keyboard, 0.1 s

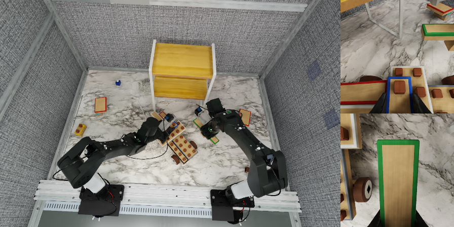R 195 877 376, -16 97 18, 78 1 62, 31. L 22 875 401, 68 50 54, 63 0 -78, 31. Camera 981, 2 88 48, 100 -2 0

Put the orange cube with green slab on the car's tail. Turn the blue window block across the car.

R> x31 L> d2 w4 e4 x31
